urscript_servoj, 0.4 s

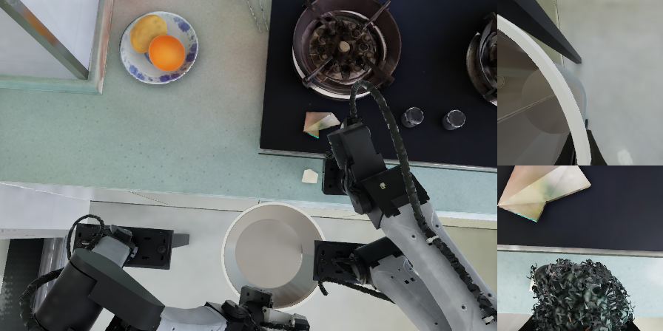R joints 27 59 34 -50 7 24, 184 -191 61, 28 1 -96, 3 -100 0, 54. L joints -115 105 44 -10 -15 -15, -104 -61 -38, 10 -39 -91, -98 10 -15, 12. Camera 49 -9 816, 18 1 -98, 7 -100 0
servoj([0.4643, 1.0374, 0.5990, -0.8714, 0.1226, 0.4136]) # right
rq_move(108) # right
servoj([-2.0126, 1.8271, 0.7637, -0.1791, -0.2638, -0.2663]) # left
rq_move(223) # left

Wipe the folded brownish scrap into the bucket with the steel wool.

servoj([0.5430, 1.1062, 0.4712, -0.6856, 0.1402, 0.4956]) # right
rq_move(120) # right
rq_move(255) # left
